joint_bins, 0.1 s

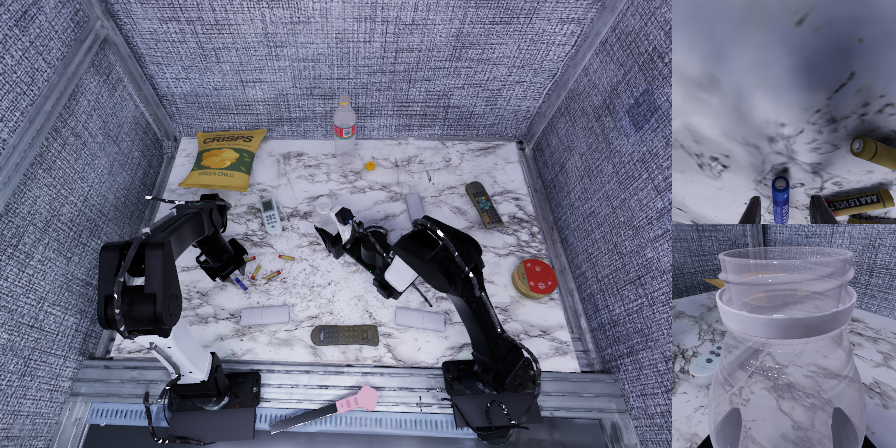R joints 41 132 47 81 0 1, 392 41 68, 74 66 -6, 66 -75 -1, 53. L joints -1 103 62 -56 7 -42, 270 278 30, -14 -14 -98, 67 -74 1, 26. Camera -100 20 882, 51 0 -86, -5 -100 -3

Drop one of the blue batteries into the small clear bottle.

128 128 128 128 128 128 117 128 129 128 128 128 128 70
